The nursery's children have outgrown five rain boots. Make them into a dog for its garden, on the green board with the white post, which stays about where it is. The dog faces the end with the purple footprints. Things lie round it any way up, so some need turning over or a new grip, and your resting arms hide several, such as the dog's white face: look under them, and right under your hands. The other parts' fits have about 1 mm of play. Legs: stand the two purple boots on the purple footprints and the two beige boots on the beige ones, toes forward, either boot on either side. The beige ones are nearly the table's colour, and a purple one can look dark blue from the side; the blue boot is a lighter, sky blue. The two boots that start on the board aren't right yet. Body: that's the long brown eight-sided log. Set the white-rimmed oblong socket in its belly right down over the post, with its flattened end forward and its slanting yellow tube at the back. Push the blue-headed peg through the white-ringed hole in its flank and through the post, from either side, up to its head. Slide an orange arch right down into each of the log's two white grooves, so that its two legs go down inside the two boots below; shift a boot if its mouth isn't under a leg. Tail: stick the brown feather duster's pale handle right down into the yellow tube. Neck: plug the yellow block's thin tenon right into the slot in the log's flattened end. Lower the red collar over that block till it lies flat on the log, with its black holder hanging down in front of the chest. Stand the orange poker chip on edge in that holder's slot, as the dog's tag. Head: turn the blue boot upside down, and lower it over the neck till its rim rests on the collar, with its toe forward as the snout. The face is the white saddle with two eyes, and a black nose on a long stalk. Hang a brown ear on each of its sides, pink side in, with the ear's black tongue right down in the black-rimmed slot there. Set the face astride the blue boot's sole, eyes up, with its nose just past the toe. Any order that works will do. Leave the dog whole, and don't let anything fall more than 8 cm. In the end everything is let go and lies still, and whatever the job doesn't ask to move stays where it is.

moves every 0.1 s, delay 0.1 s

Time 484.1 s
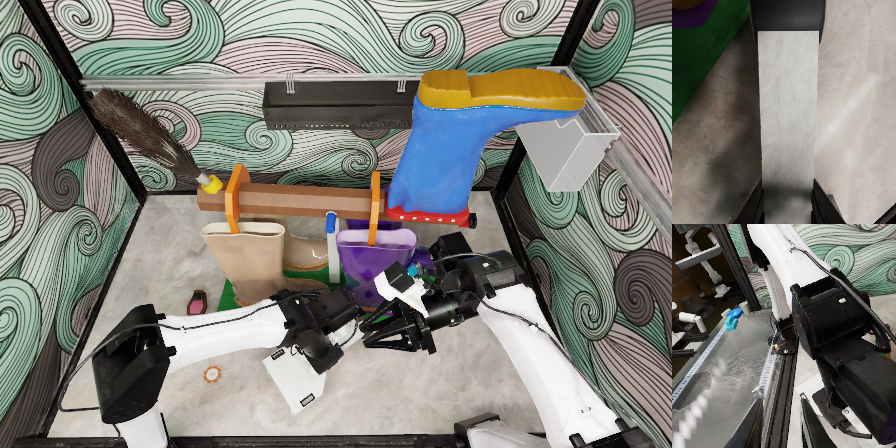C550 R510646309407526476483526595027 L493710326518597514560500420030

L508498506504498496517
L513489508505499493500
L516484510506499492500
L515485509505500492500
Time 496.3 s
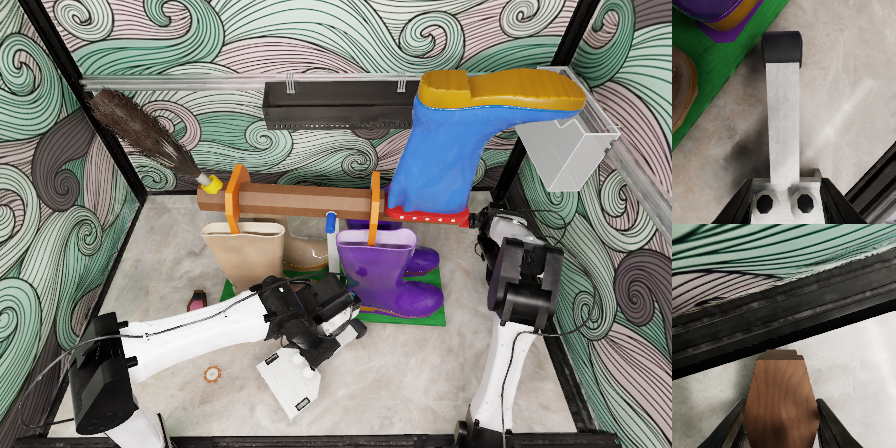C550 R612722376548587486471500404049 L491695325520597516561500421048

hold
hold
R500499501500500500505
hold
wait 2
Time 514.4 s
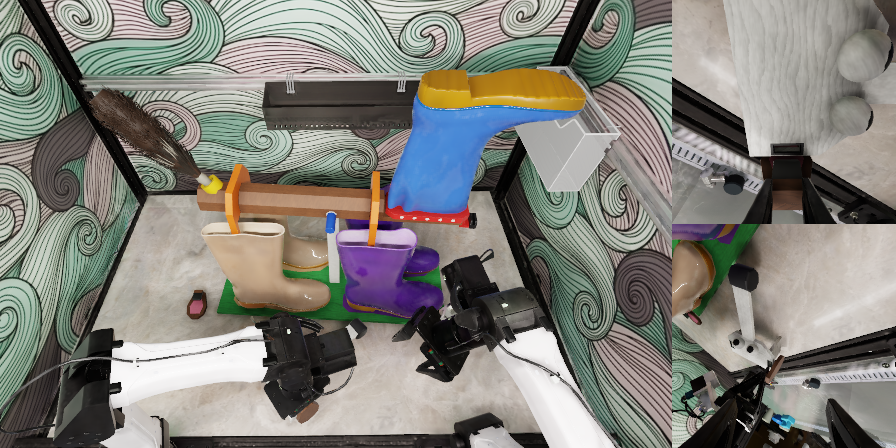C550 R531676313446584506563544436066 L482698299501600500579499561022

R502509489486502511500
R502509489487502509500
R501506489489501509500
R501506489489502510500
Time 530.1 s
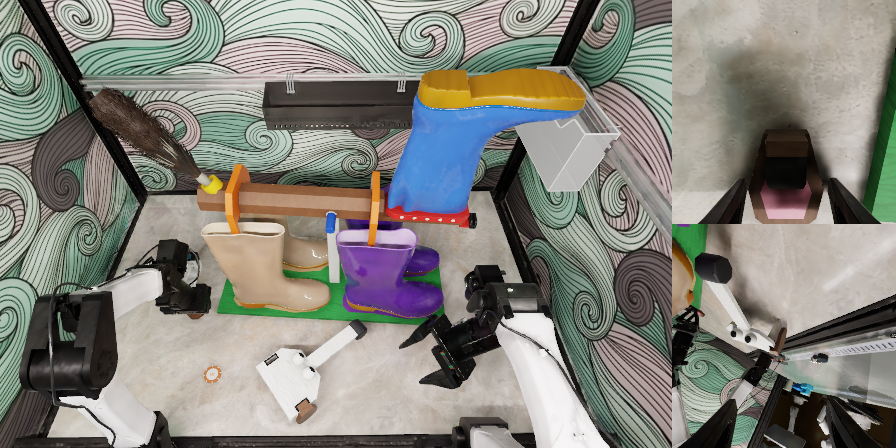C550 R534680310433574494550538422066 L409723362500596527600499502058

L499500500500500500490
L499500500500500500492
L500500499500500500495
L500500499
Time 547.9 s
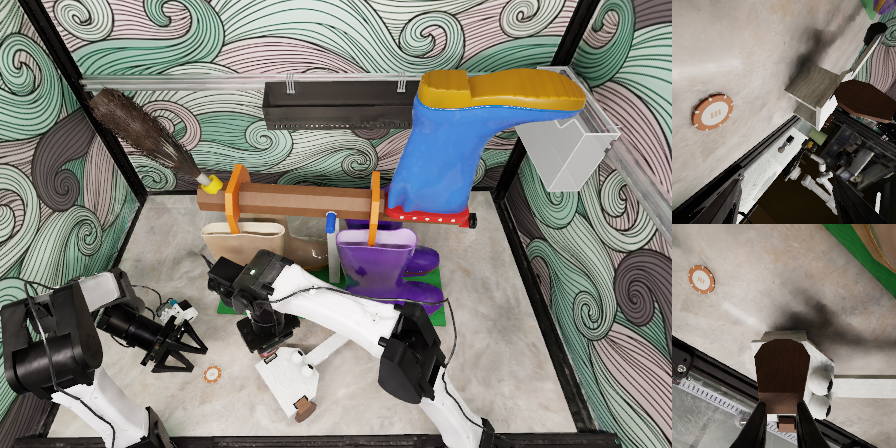C550 R466690322492600496582509556021 L427701319582552475557422526066

R496527500502496493500
R497529499501496493500
R497531498501496493500
R499530496499496492500
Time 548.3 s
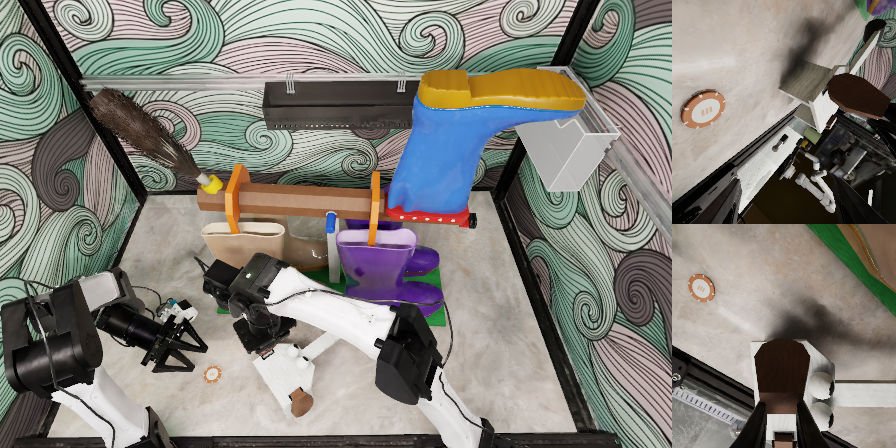C550 R464691324492600501581506558021 L428700319583550475555421528066

R500529494498496492500
R502527492497497492500
R504525491496497492500
R506523491496497492500
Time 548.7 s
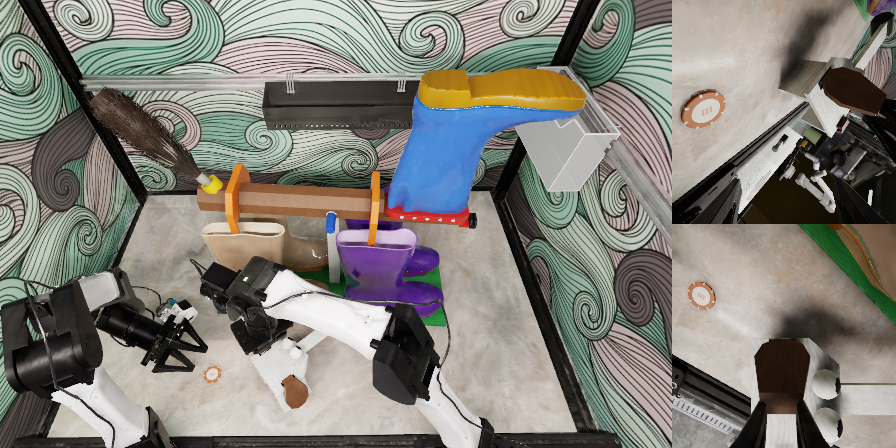C550 R463693325491600503581505559021 L428700319583550475555421528066

R507522492496498492500
R507521492496498492500
R509518490495498492500
R511513489495499492500
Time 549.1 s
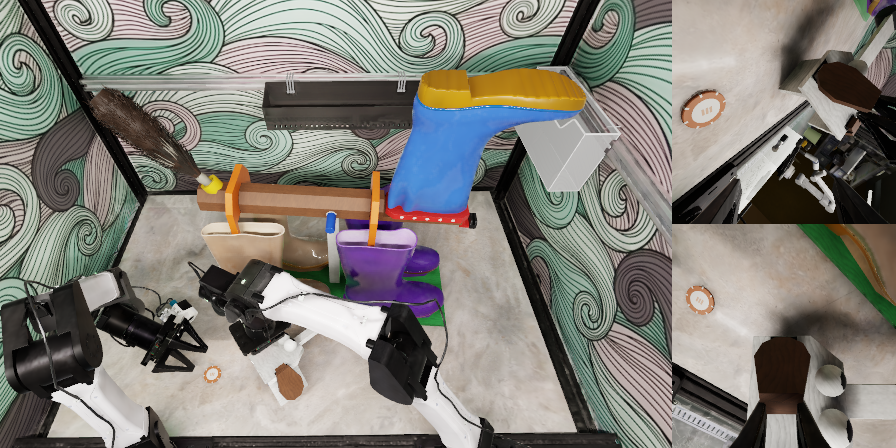C550 R462696325493600503580503560022 L428700319583550475555421528066

R508501494498500496500
R500486504502501503500
R498485507503501504500
R498485507503501504500
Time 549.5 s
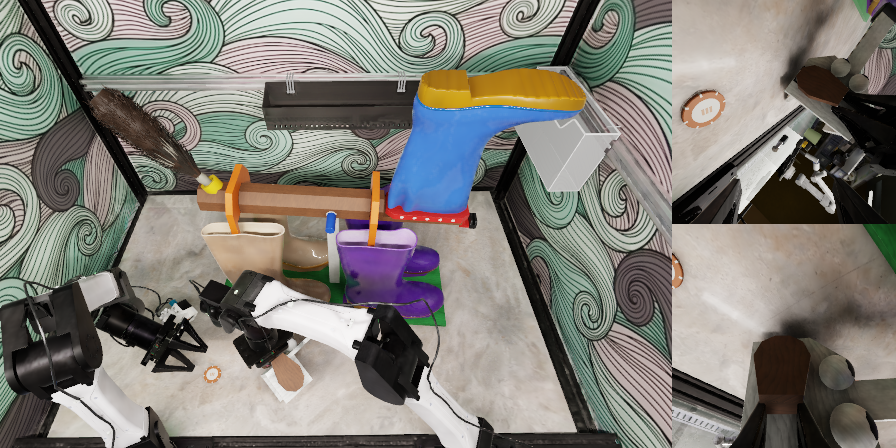C550 R465702321502600497579500562022 L428700319583550476555421528066

R497485507503501504500
R495486507504501505500
R493487507504501506500
R493489507504501506500
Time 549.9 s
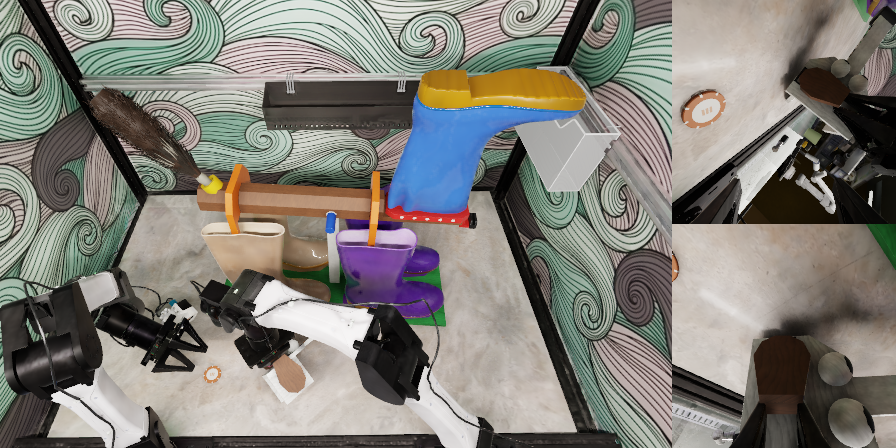C550 R466701320504600496579499562022 L428700319583550476555421528066

R493490506504501505500
R493494506503500504500
R494498505502500503500
R497501504
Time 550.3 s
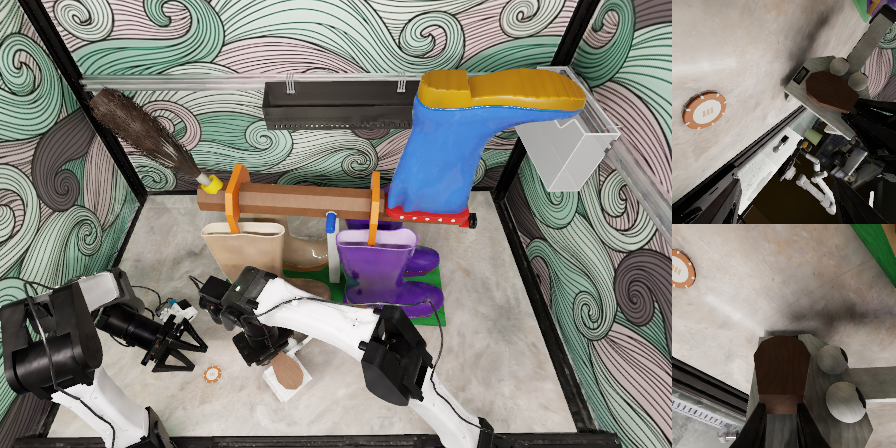C550 R464698321500600498579501562022 L428700319583550476556421527066

R499502503
R500502502
R502502501
R502502501
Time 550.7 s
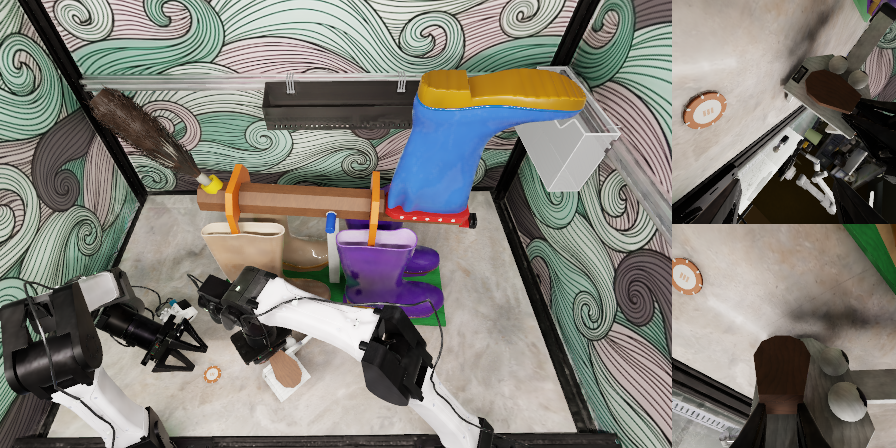C550 R463698322498600499579502562022 L428700319583550476556421527066

R502502500
R502502500
R502501500
R502502500
R502502500
R502501499
R501501501
R499501503
R497501504
R495501506
R494504506
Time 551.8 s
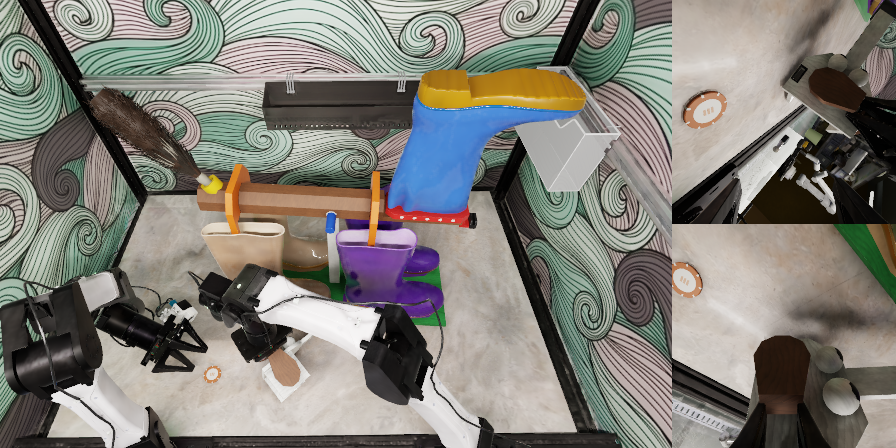C550 R463697323497600500579502561022 L428700319583550476556422527066

R494509505
R495513504498500496500
R494512505498500496500
R494507505498500497500
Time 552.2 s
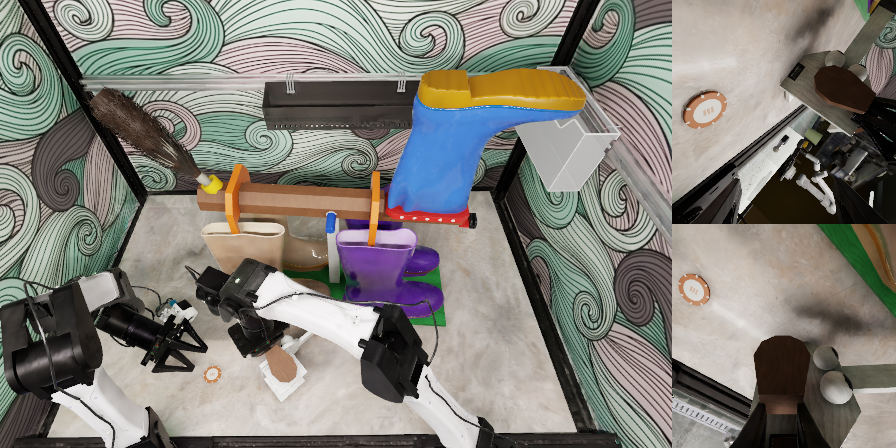C550 R461696324496600500579503561022 L428700319583550476556422527066

R495503505
R497498503499499497500
R498496501498499497500
R499496501498499497500
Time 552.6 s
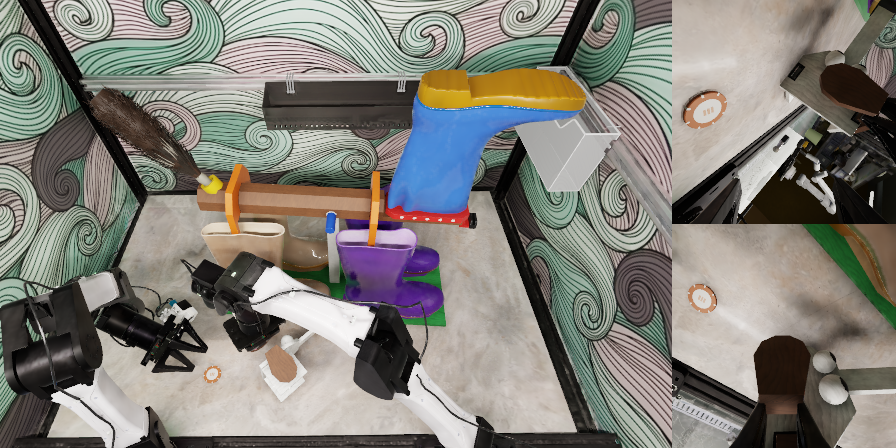C550 R459693326495600501579503561022 L428700319583550476556422527066

R499498500498499497500
R497503501498500497500
R497507501498500497500
R496509501498500497500
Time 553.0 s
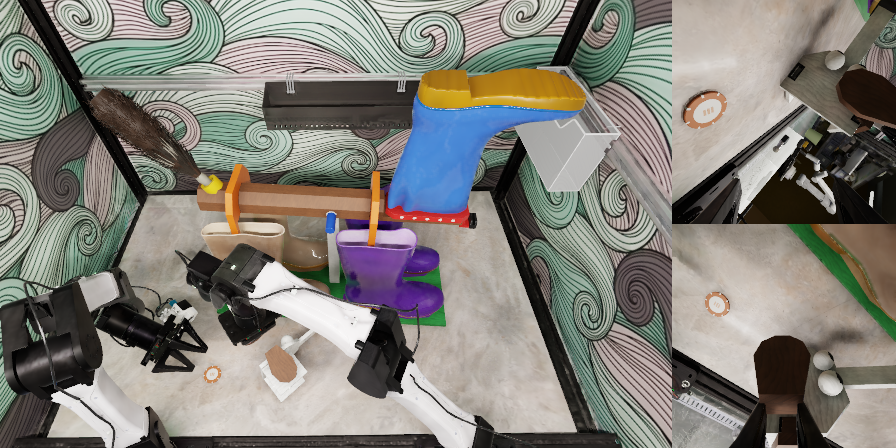C550 R457688327492600503579505561022 L428700319583550476556422527066

R496510501498500498500
R495509502499500498500
R494509502499500498500
R496510501
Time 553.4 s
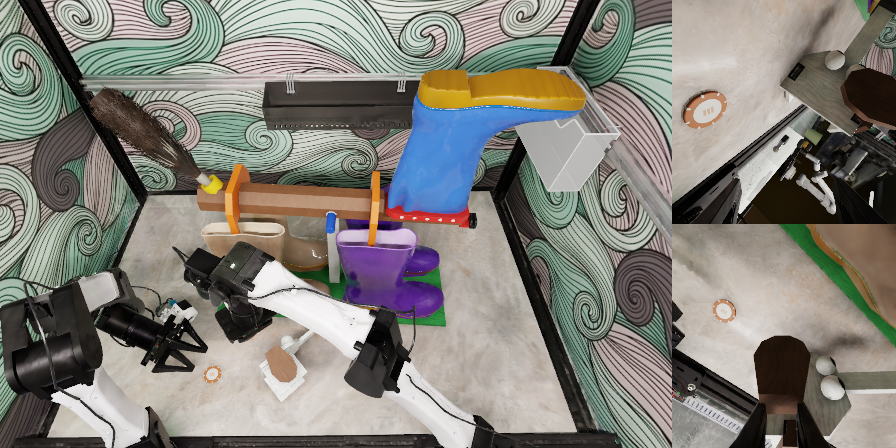C550 R455687328489599504579506561022 L428700319583550476556422527066

R499512500498500496500
R501513499497500496500
R501513499497500495500
R502512498497500495500
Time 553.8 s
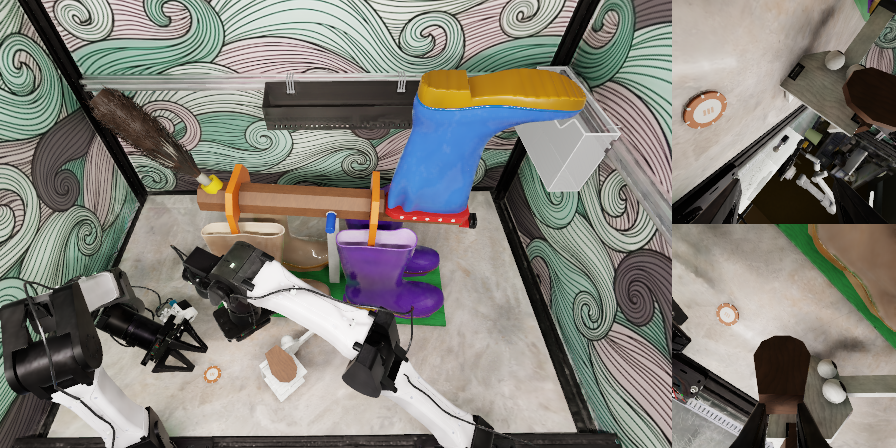C550 R455687329488599504579507561022 L428700319583550476556422527066

R503507498498500496500
R503501497
R503498497
R504499497
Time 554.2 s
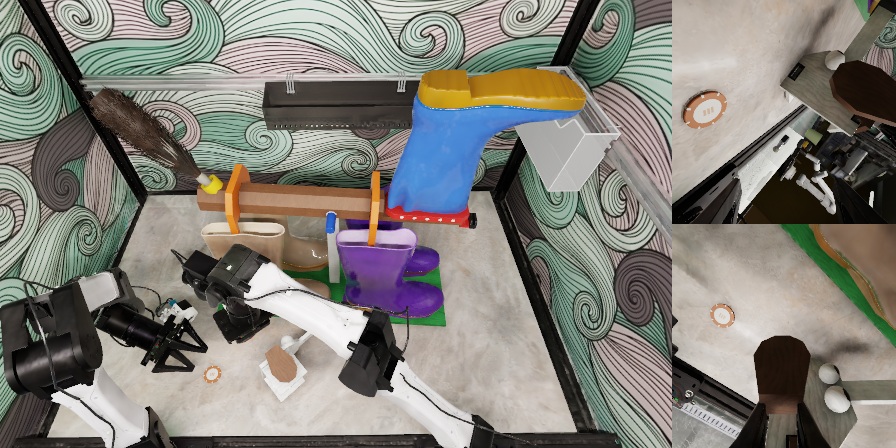C550 R454690329490599504579506561022 L428700319583550476556422527066

R504500497
R504500497498500498500
R504500497
R504500497
R505500497498500497500
R505500497498500497500
R505500497498500497500
R512487498501501499500 L505494501498498504500
R518473500503502501500 L511488502496497509500
R519472499503502501500 L511488503496497509500
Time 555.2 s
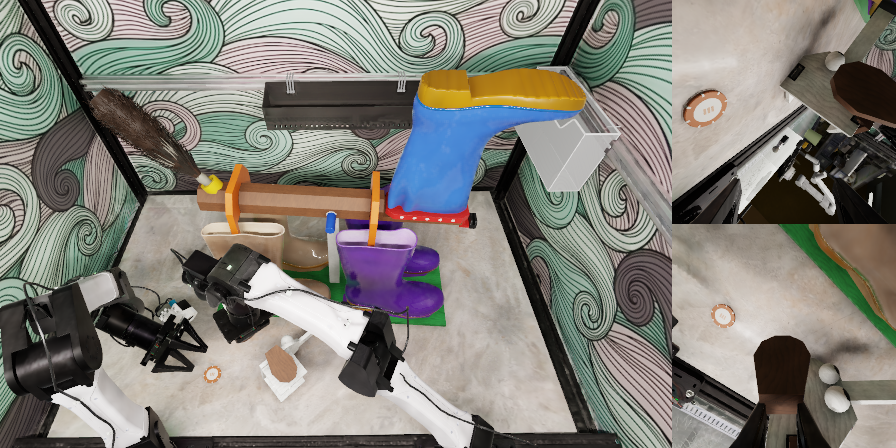C550 R455690329491600503579505561022 L428699319582552476557423529066

R523459501506504504500 L513487503496496510505
R527453502507505504500 L512486505494494511505
R530451503508505504500 L513484506495493512500
R534455504508507504500 L515482506496493513500
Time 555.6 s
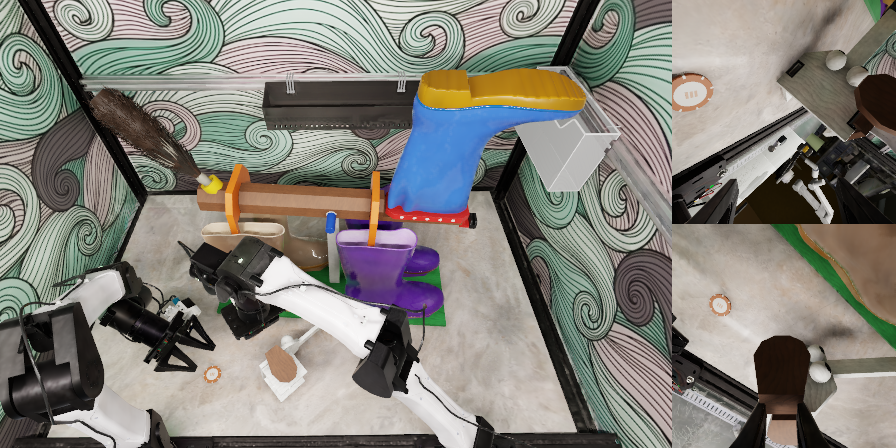C550 R460681328488599506580506560022 L432695318577559475564431533070

R542462503506508502500 L514483505495491513500
R545466503505509501500 L514484504495491513500
R544470502504509502500 L514486504495491514500
R545476499503508501500 L514486504496491514500
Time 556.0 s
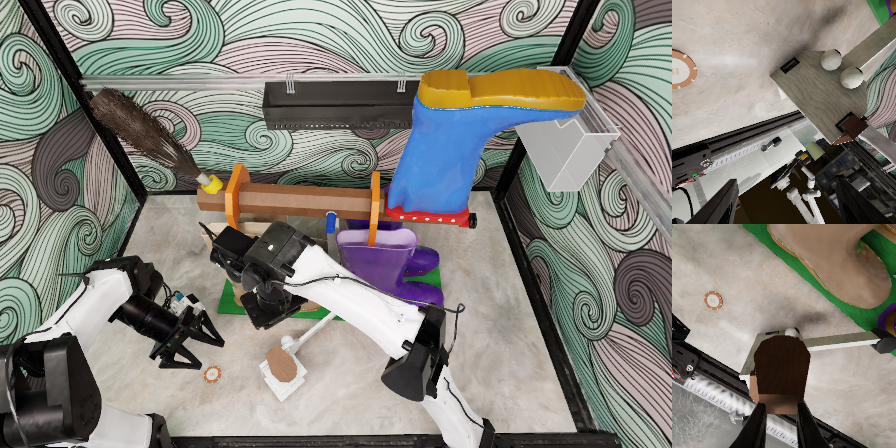C550 R472670329487599511583505555022 L438689317570567476570440538070

R546481496501508500500 L513486504497491514500
R545482496502508501500 L513487504497490514506
R545484494501508501500 L514487504497490514506
R546486492501508501500 L515488505498490514500
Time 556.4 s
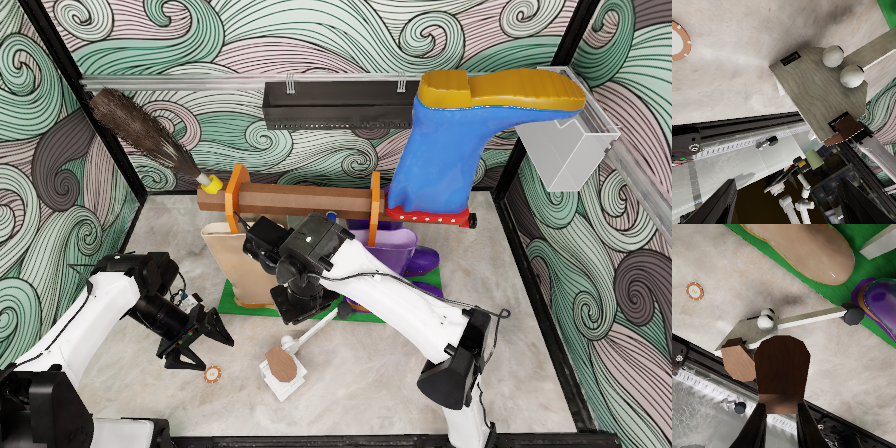C550 R486665328489599511587504549022 L443685315562575476576452545074

R546488491501507502500 L516489507498490514500
R547491490501507502500 L517491509499489513500
R546492490501507502500 L519492511499489513500
R544495490501506502500 L522494513499489514505
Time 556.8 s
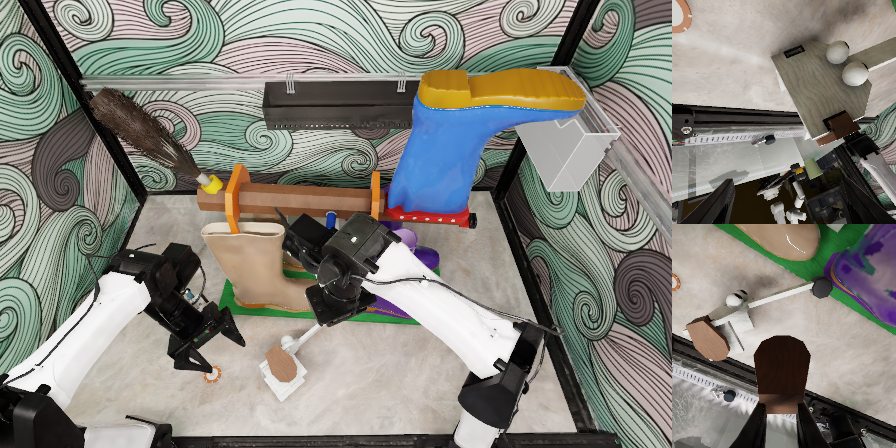C550 R501662325491599511591504542022 L448682313552581475579465551076

R543497490500506502500 L525495514499489514505
R544500490500505502500 L527497515499489515500
R544502490500505502500 L530502514498488515500
R544505489500504502500 L532504513499487515500
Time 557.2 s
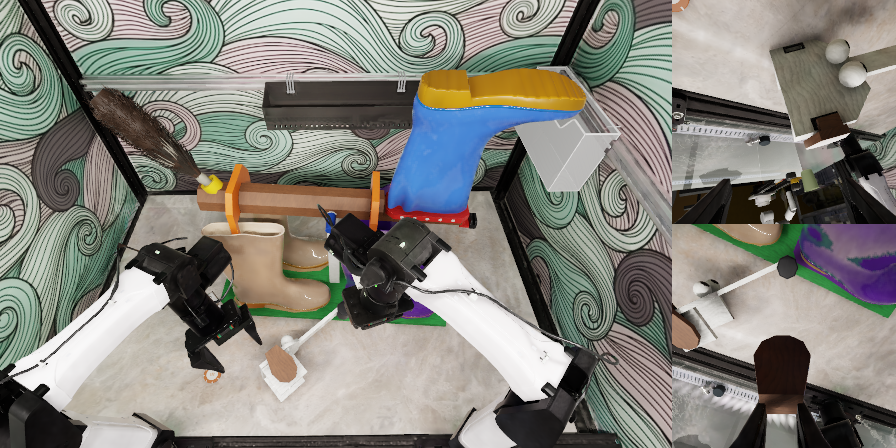C550 R516662323491599512594505533022 L456680313542587474580478556080

R542506489499504502500 L533506512499487515500
R541509490499504501500 L531508511500488515505
R541511491499504501500 L529510509501489514505
R541514491499503500500 L526511507501489513500
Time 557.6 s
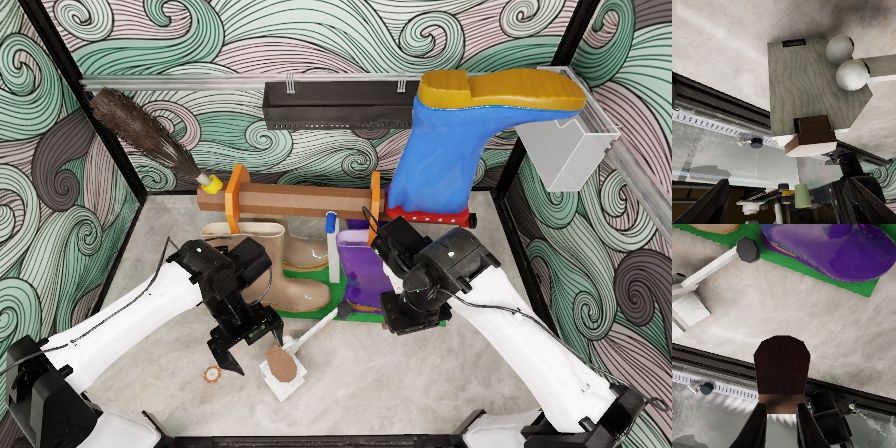C550 R531664321491599511597506525022 L465683313529592473579494562083

R541516493498503499500 L518507508502491508500
R539517495497503498500 L512503511503493504500
R538519497495503498500 L508501511504495501500
R536522501495502498500 L508500511504497500500
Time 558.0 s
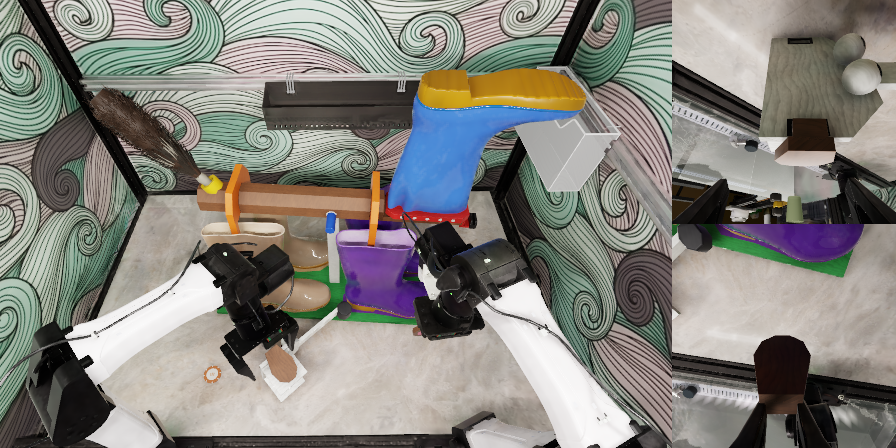C550 R545669320494599508599504515022 L468685312522594472575502566084

R534524505494502498500 L508500510504498499500
R532524509495501498500 L508499510504499499500
R531525515497501499500 L507500508503500499500
R530526519498501499500 L505500505
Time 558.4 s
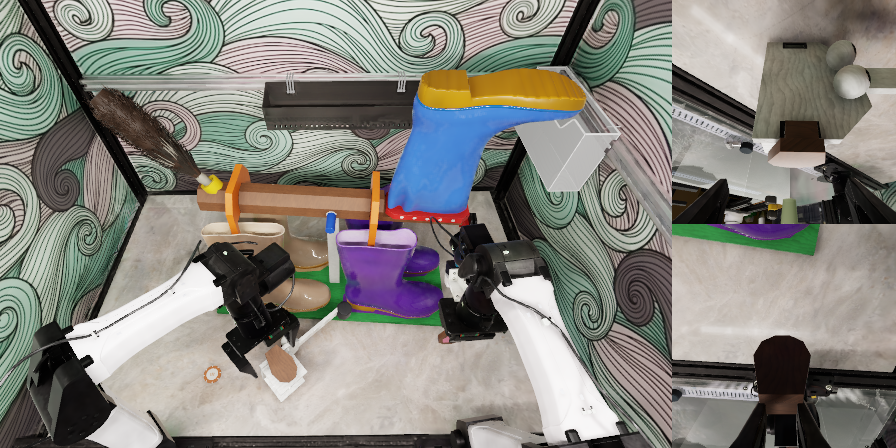C550 R558676321498600498600503505022 L469685314522594475574500568084

R526524522501500498500 L503501502
R522520525504499498500
R519518527507498498500
R518516529509499498500
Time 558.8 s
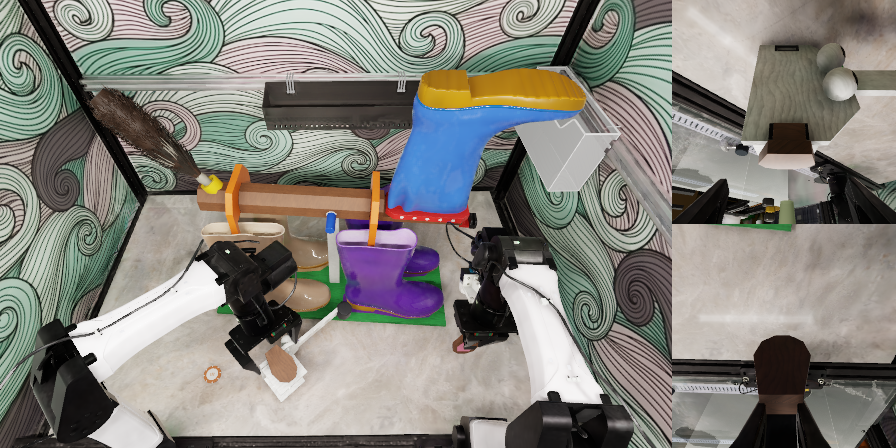C550 R565682320497599487600503501022 L470685315523594476573499568084

R516515530511499497500
R515514531512499497500
R514513531513499497500
R514513531513499497500
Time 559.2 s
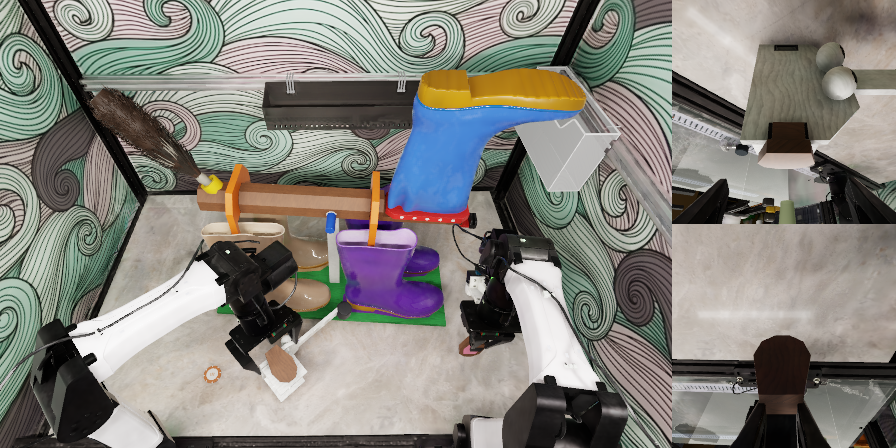C550 R569684321496599483600504500022 L470685315523594476574499568084

R514513531512499496500
R514513531512499496500
R513513531512500496500
R511511529513499496500
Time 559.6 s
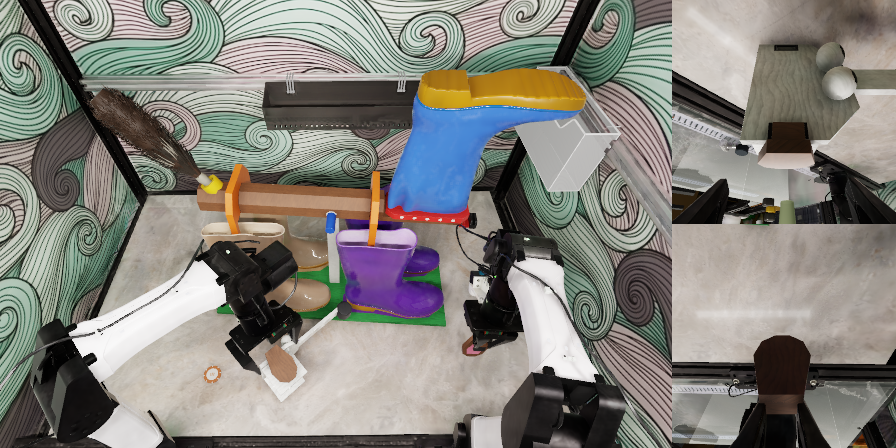C550 R571686321496598482600503499022 L470685315523594476574499568084

R509509528513499496500
R508508528513499497500
R508508528513499497500
R507508528513499497500
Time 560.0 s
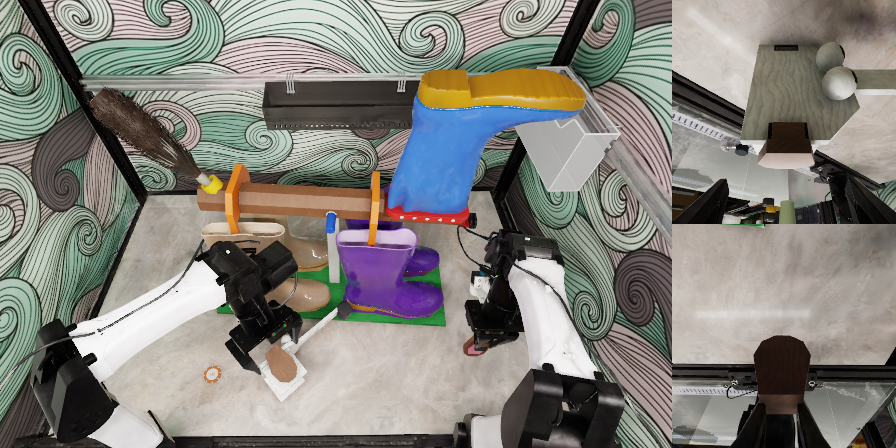C550 R572686322497598482600503499022 L470685315523594476574499568084

R507507527513499497500
R506505525512500497500
R505503522511500497500
R504501519509500498500
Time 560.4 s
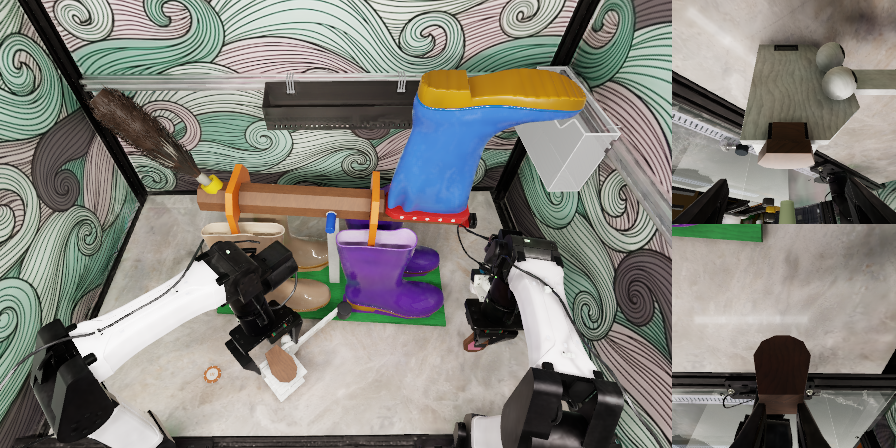C550 R572688325498599486600502500022 L470685315523594476574499568084

R503501514507500498500
R502500510505500499500
R501499506503500499500
R500499502
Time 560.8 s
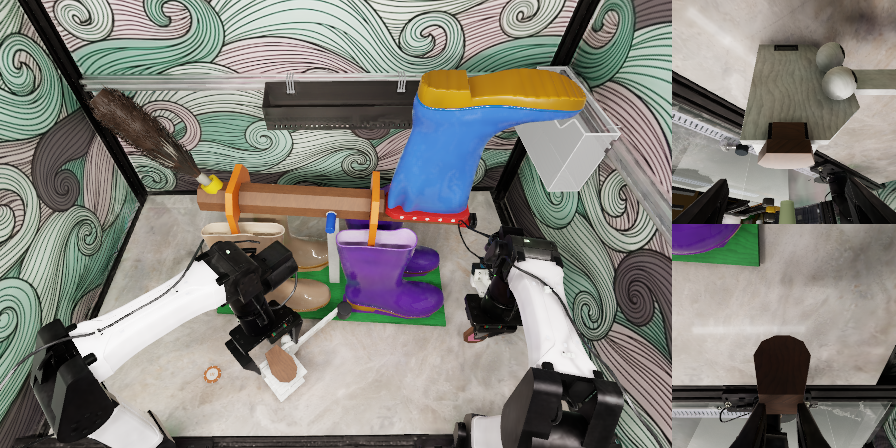C550 R573688328499600492600501500022 L470685315523594476574499568084

hold
hold
hold
hold
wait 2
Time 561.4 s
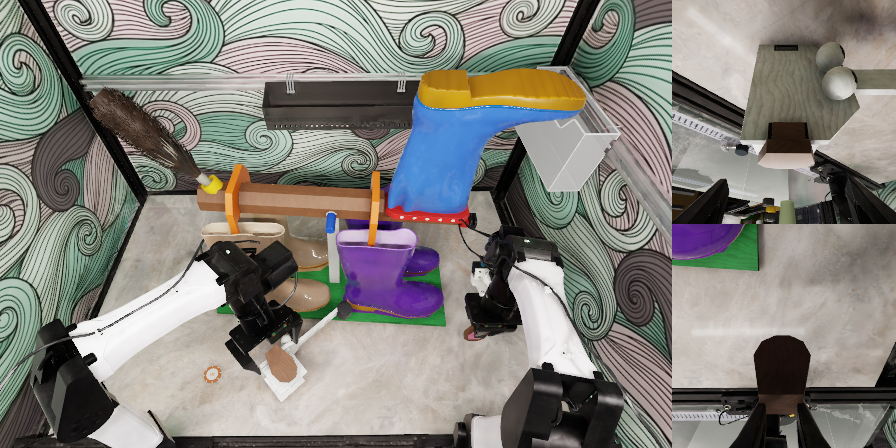C550 R573688329500600493600500500022 L470685315523594476574499568084

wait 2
L503512497
L506524493
L507529493
L506526495
L507518501502498498500
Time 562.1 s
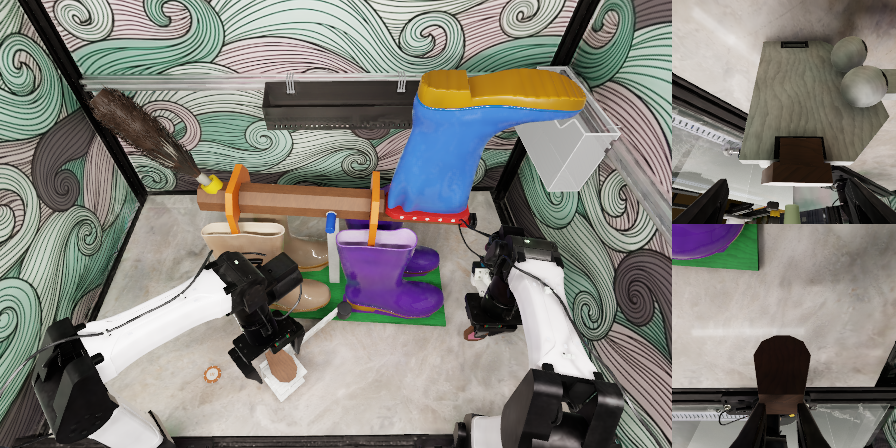C550 R573688329500600493600500500022 L471691312520594474575502566084

L507516501502498498500
L506516500501498498500
L506519498
L504516499
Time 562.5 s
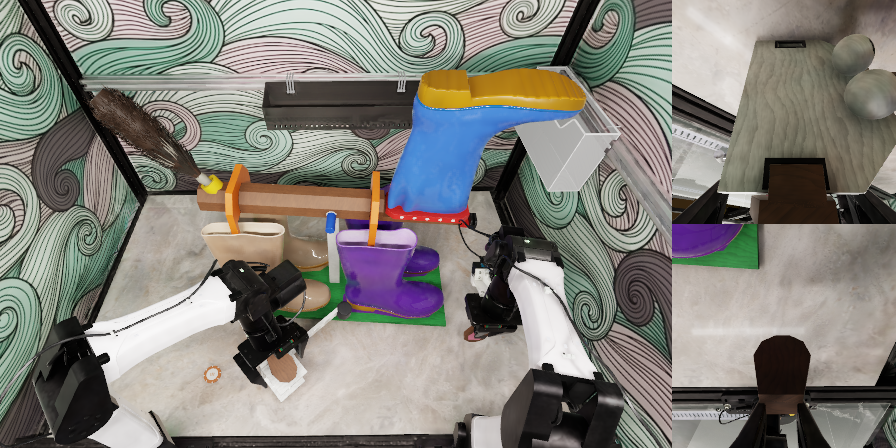C550 R573688329500600493600500500022 L473695311522594475575500567084

L504512499
L503509501501498499496
L502509500
L501508499500499500493
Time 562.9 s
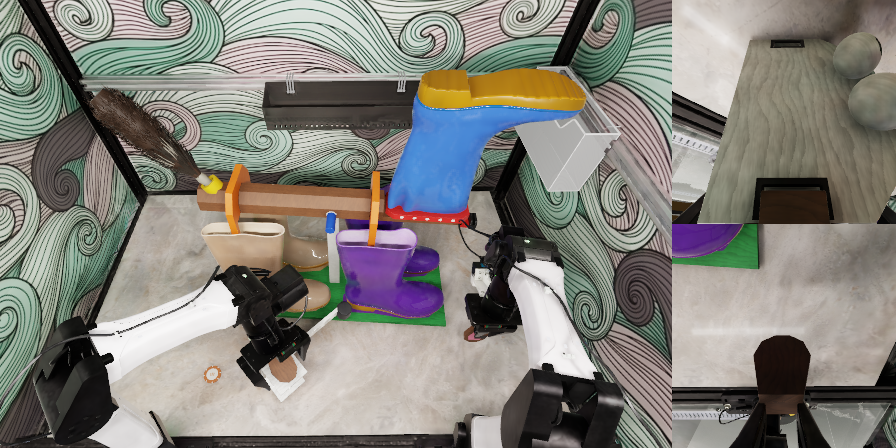C550 R573688329500600493600500500022 L474697311522594476574499567082

L500507499500499500495
L500507500
L499507500
L499507499
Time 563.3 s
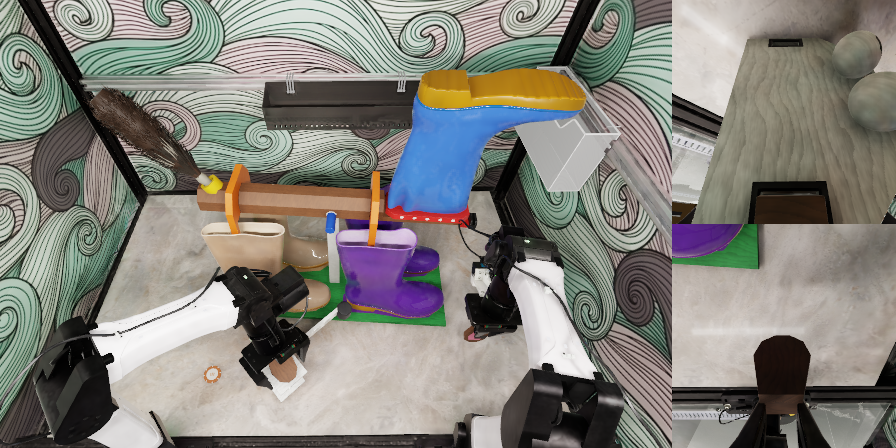C550 R573688329500600493600500500022 L474698311523594476574499567077

L499505499
L500502500500499500488
L501500501500499500488
L500500500500500500494
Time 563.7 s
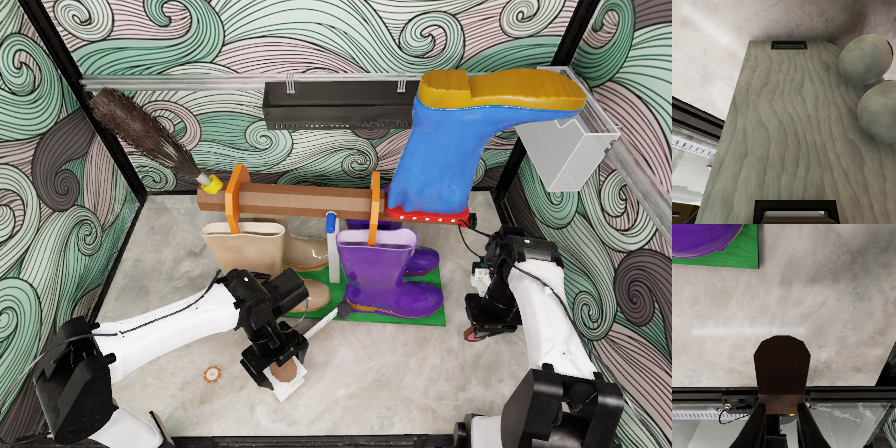C550 R573688329500600493600500500022 L474699311523594476574499568069

hold
hold
hold
L500500500500500500460
L500500500500500500460
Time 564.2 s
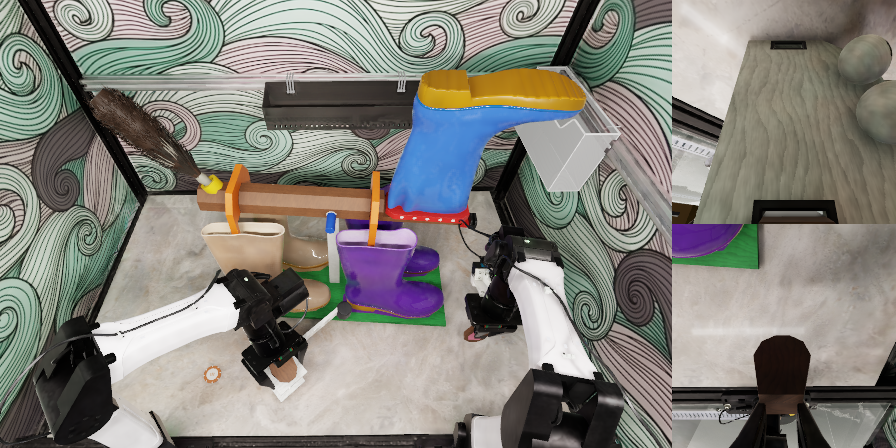C550 R573688329500600493600500500022 L474699311523594476573499568067

L500500500500500500460
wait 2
L500488500
L500475500
L499463500
L500455500
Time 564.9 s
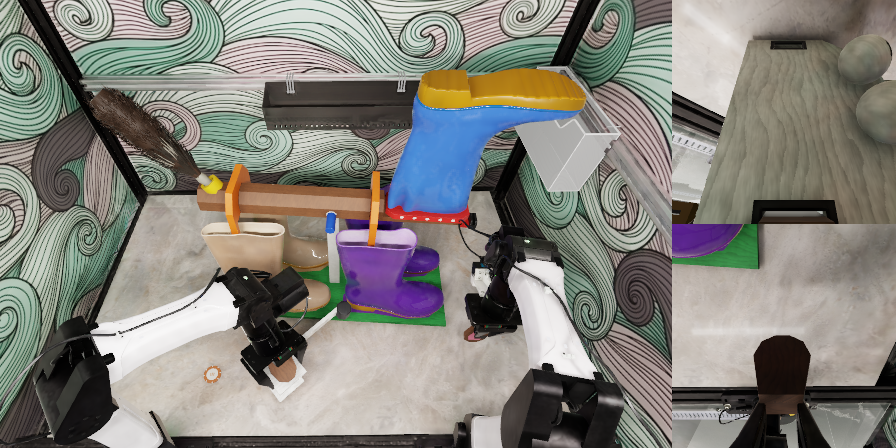C550 R573688329500600493600500500022 L474697311522594476573500568067

L498466498
L495480496
L495490495
L497491497
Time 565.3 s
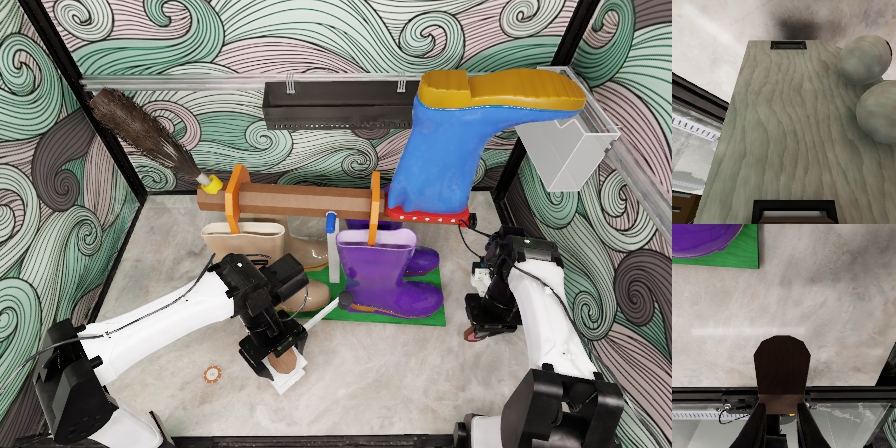C550 R573688329500600493600500500022 L474689312523594476573500568067

L499491498
L500491499
L500492500
L501493501
